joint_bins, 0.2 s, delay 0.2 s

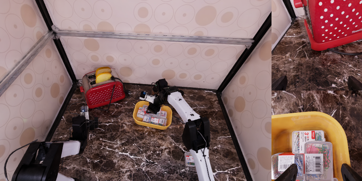R joints 22 144 133 -60 -23 -50, 492 -32 73, 14 48 -87, 97 -25 1, 67. L joints 0 89 23 40 -11 3, 382 345 81, 88 21 -43, 17 -98 -13, 94. Camera -44 24 859, 65 4 -76, 8 -100 2

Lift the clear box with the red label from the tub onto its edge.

128 129 128 128 128 129 180 128 128 128 128 128 128 255
